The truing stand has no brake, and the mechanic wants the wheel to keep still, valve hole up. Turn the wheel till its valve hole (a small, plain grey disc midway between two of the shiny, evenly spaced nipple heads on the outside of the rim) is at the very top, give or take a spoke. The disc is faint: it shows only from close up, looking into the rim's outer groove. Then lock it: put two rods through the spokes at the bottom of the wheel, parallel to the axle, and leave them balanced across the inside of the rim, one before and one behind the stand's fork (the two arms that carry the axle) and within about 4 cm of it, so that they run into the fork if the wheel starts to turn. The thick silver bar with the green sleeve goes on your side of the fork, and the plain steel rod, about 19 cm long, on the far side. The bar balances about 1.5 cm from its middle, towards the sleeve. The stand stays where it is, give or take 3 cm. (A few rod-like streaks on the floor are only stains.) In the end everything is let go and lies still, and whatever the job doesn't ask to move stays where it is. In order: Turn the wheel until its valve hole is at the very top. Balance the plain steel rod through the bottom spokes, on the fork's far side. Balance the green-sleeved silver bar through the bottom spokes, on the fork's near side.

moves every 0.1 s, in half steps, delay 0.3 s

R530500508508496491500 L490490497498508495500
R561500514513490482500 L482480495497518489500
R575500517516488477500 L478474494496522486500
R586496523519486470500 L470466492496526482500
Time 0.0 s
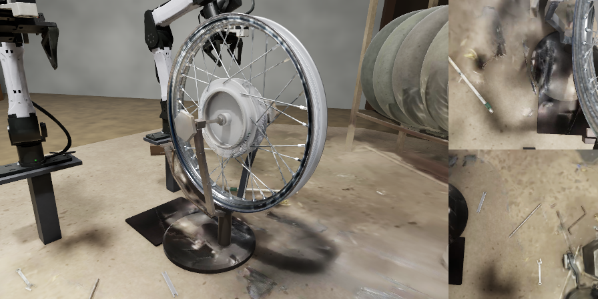C520 R409515393536588470434501425092 L508515499533589469433500426092

R592494529523486467500 L465462489495530481500
R588496531524486470500 L469464489494528483500
R590498532526484471481 L469462489492530482500
R593496534527484469481 L467460486493532480500
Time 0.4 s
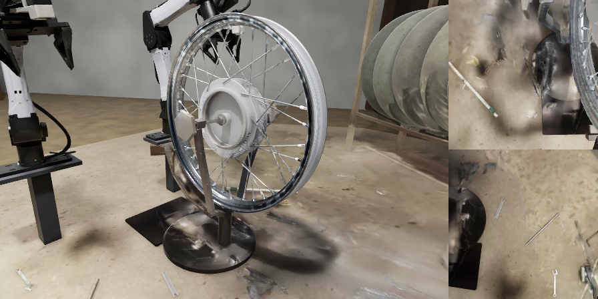C520 R419516394545586477439511421092 L505513499535587466427504432092

R587496533526484471491 L467460486493530480500
R587498538528484470483 L466458487491530479500
R589496537528484470483 L467456488491532479500
R582496537527484472492 L468456487490530481500
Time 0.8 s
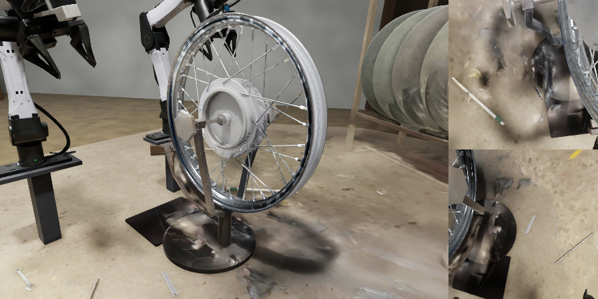C520 R433516396558580488447526419074 L501509498537584461419509442092

R584496538529482473483 L468454484490532478500
R586494539532482472483 L465450485490534478500
R580496538530482476492 L467450486490532478500
R580496541530480476483 L465448485490532478500
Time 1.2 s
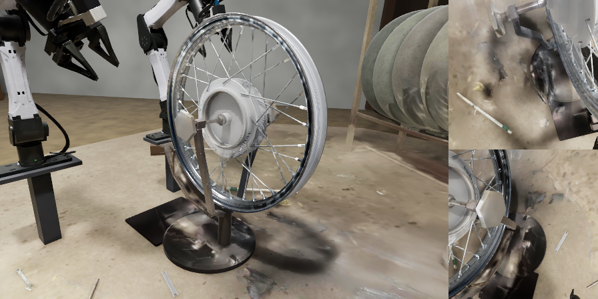C520 R446516399570572499458540419053 L497506497538581456413514452092

R585492541531480474483 L462450485490532476500
R576494541530480476492 L465452489490530478500
R575498542532480477484 L464452491490530478500
R578496542532478477484 L461450487490532478500
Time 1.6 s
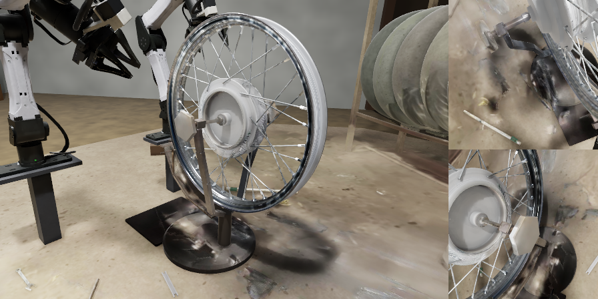C520 R460515402579561511471553420028 L494502495538577449409521464092

R570496542531480481493 L463454488490532478500
R570498542533478482492 L460454489490532478500
R576494541532478479492 L459452488490534478500
R567496540531478481500 L462452490490532478500
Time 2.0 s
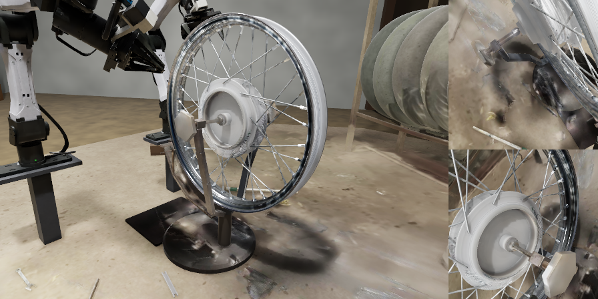C520 R474514405585546525487565425007 L489497494537572442407529476092

R567498540532476484500 L460452489490532478500
R571496540533474482500 L458454490490534478500
R563498538529476485500 L458456492490530481500
R564494541531476486500 L456456493491532479500
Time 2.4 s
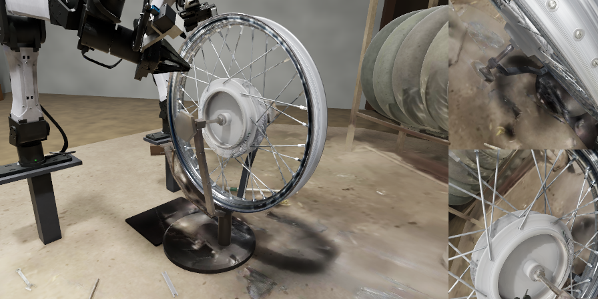C520 R486513407588532534501572430000 L486493493536569436407535486092

R562482537528476484500 L456458493491532479500
R560482536527476485500 L460460493490530481500
R539488529522480494500 L467468497492522486500
R531488527519484495500 L467470497492520486500
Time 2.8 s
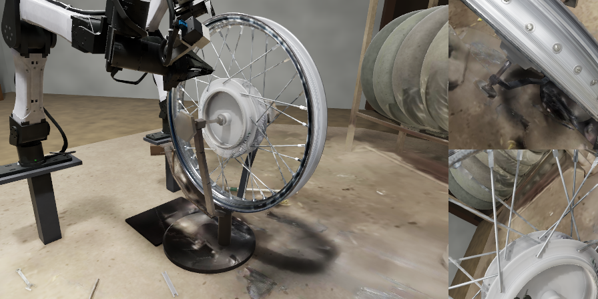C520 R498514410588517545517578439000 L482489491533564431410543497092

R528480523514484492500 L469472498493520489500
R530480524512486491500 L470470499493518489500
R527486525513486494500 L471472498493518489500
R522490522512488495500 L474476497492516491500
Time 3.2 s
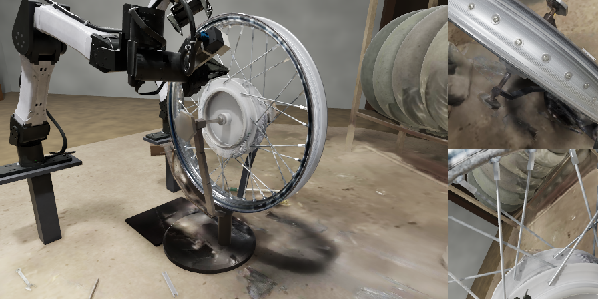C520 R505514413585506552526581448000 L479487490530562427412548505092

R520488518509488496500 L476478498493514492500
R520488518507488495500 L477476501493514492500
R520486518506488494500 L477474501493514492500
R519488520506490494500 L478476499493514492500
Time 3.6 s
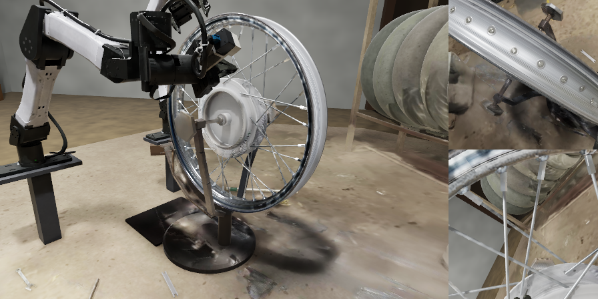C520 R509513414583500555531583453000 L477485490528560425414551509092

R513490517505490496500 L479480500492512493500
R507490516504492498500 L481482501493508496500
R504490514501494498500 L484484500493508496500
R502488513499494497500 L486484501495506497500
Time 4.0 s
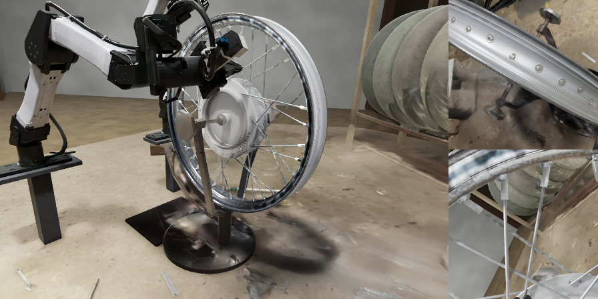C520 R512513415582496557534583457000 L476484490527559424416553512092

R502488513498494496500 L486484501495506497500
R502488513498494496500 L487484502495506497500
R503492511 L490492501497504498500
R502498508 L493496501
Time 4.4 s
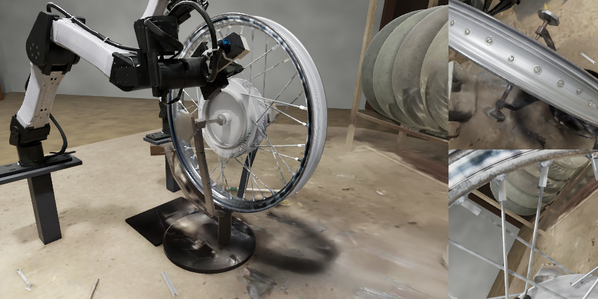C520 R512513415581496558534584458000 L475483490526558423417554513092

R501502503 L496498500
hold
hold
hold
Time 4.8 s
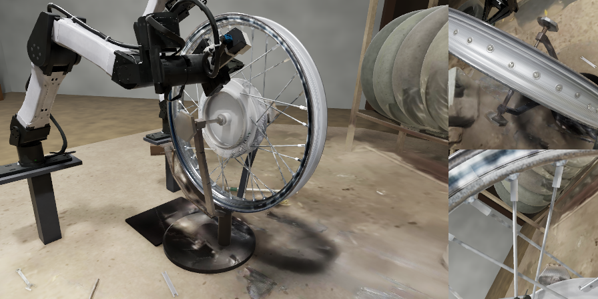C520 R513512417580495560537583458000 L474482490525556421418555514092

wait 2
L503500502
L503500502
L503500502
hold
R518510489513506510500
R534520480525510521500
R546530480531512527500
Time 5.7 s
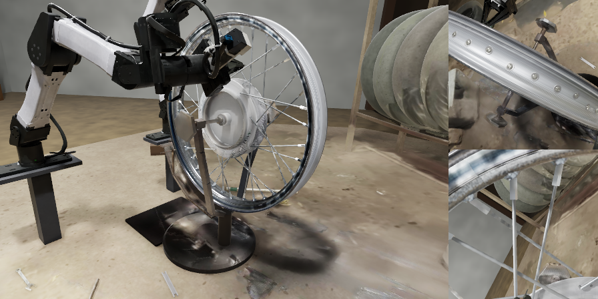C520 R513512417580495560537583458000 L473482490525556421418555514092

R554532482531514527500
R556520507521510516500
R555506524509508508500
R544492544502506501500
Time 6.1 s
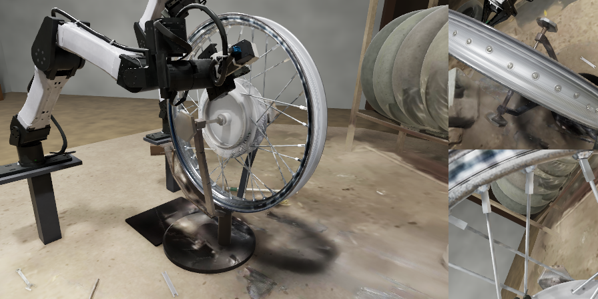C520 R517515415581497558528590466000 L473482490525556421418555514092

R536484550498506496500
R518482533492506493500
R506488515491506492500
R497490505489504491500
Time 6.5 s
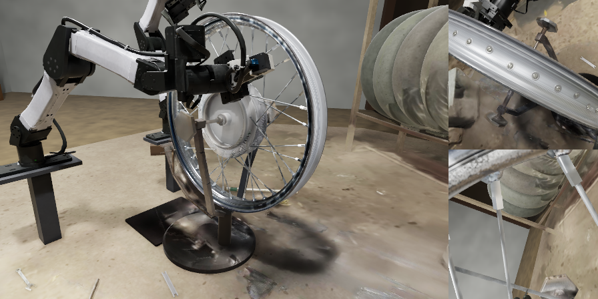C520 R525516420582497558523593471000 L473482490525556421418555514092

R491486511487502490500
R485482519483500486500
R477476524480500482500
R469470535477498480500
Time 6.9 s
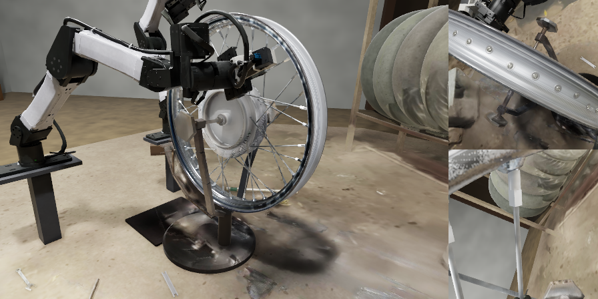C520 R526515423582497558526591468000 L473482490525556421418555514092

R462460543474496476500
R452452556470492472500
R446450566468492468500
R440450577463490468500
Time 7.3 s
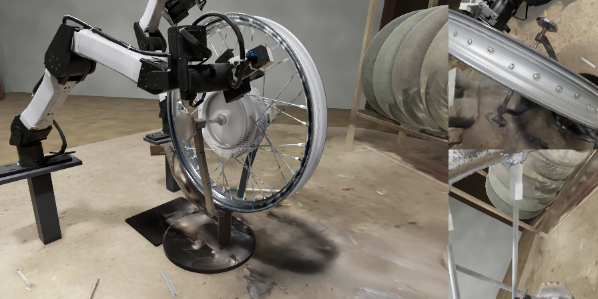C520 R525516423583497556530587461000 L473482490525556421418555514092

R436452585459488467500
R431458594455486465500
R427466601451484465500
R423476603449482464500
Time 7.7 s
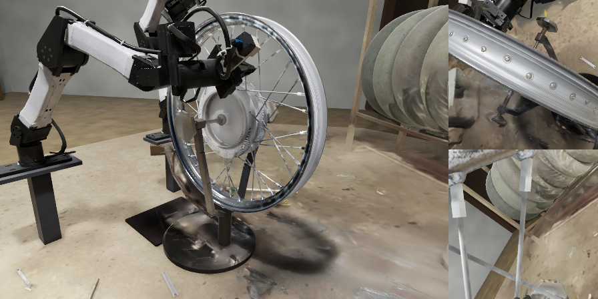C520 R519513426583495555538577449000 L473482490525556421418555514092

R422486605449480464500
R423498603449480464500
R425508600450480467500
R427518596450482467500
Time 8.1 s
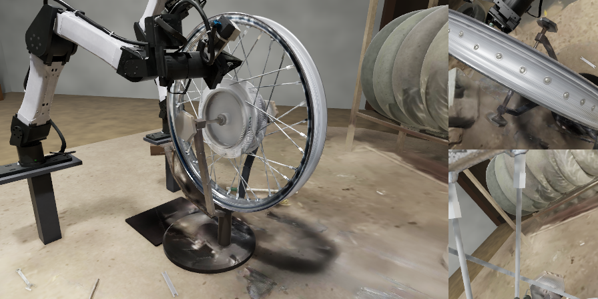C520 R511510434583495556548558434000 L473482490525556421418555514092

R429526593450482467500
R431536590452482468500
R434544584453482469500
R450536568466484479500
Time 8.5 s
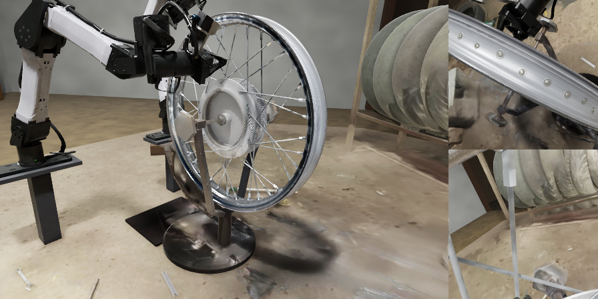C520 R502511443580496559557533425000 L473482490525556421418555514092

R456538562470486481500
R459540552471488481500
R460536542475490483500
R464534535476492486500
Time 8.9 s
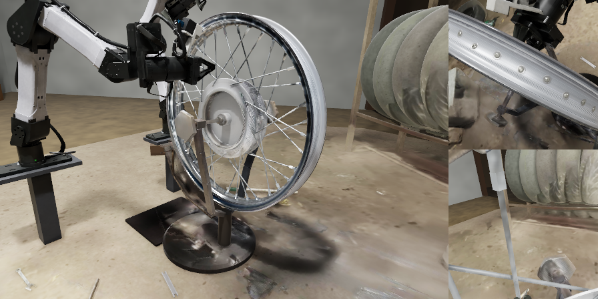C520 R495516451577498563563509423000 L473482490525556421418555514092

R469532531479494488500
R471526527482496487500
R474522522485496489500
R476518518487498490500
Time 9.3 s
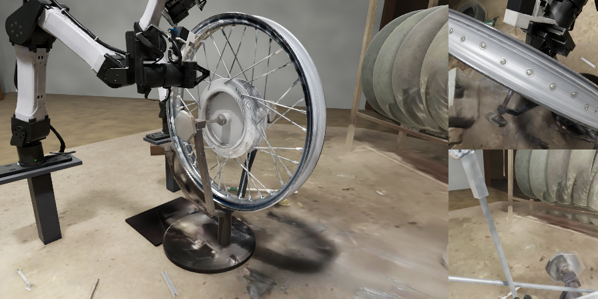C520 R492520456575500567566495425000 L473482490525556421418555514092

R475516516489498491500
R476514514487498490500
R477512512489498491500
R478510510491500492500
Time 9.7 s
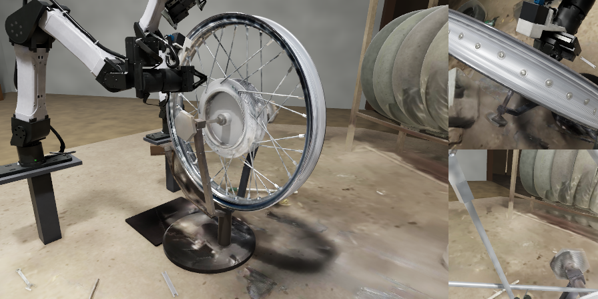C520 R490524458574501568567487427000 L473482490525556421418555514092

R481504510494500494500
R482500508495500497500
R483498506
R484496505
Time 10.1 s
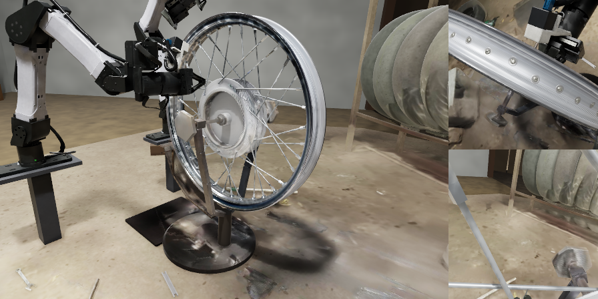C520 R489526459573501568567482429000 L473482490525556421418555514092

R484496505
R484496505
R488494505
R492494502
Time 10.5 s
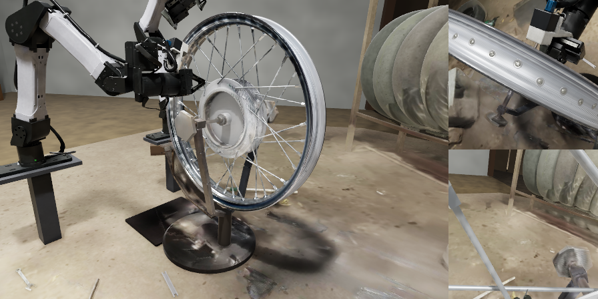C520 R488527459573502569567480429000 L473482490525556421418555514092

R496498502
hold
hold
hold
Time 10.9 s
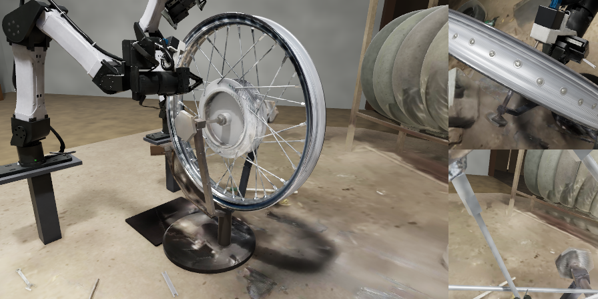C520 R487526460573502569567479429000 L473482490525556421418555514092

hold
R497506501498500496500
R495510504494500494500
R493514505492498491500
R494512506489498487500
R492518507487498486500
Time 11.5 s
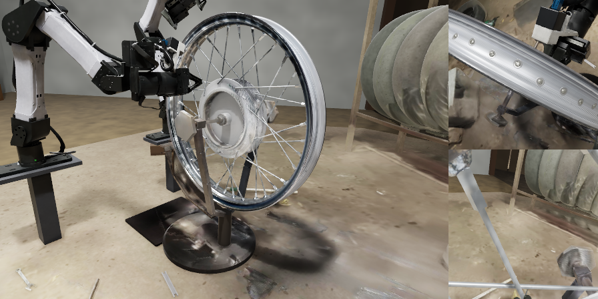C520 R486527460572502569568479429000 L473482490525556421418555514092

R491526508486498485500
R490536510482498483500
R490544510480498482500
R491554511477498480500
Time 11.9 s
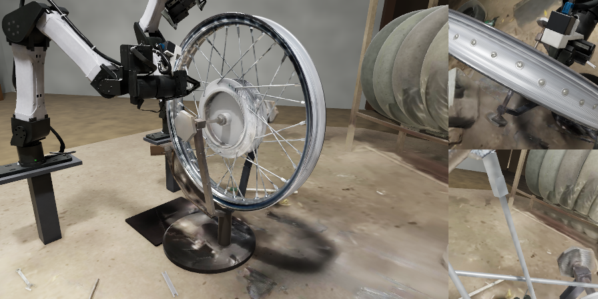C520 R485529461572501569566471431000 L473482490525556421418555514092

R492564509475500479500
R497574505472500480500
R499580506475500483500
R502576505480500491500
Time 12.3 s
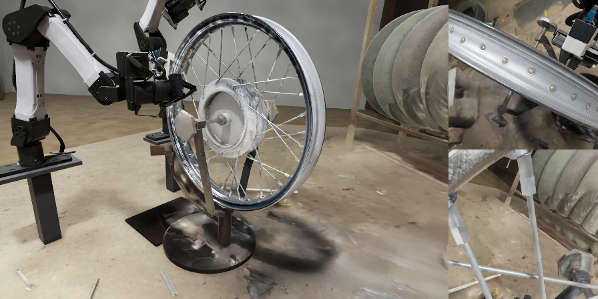C520 R482532463572499570562456436000 L473482490525556421418555514092

R503574502484500496500
R507568499486500497500
R508560498487500495500
R506550497490502497500
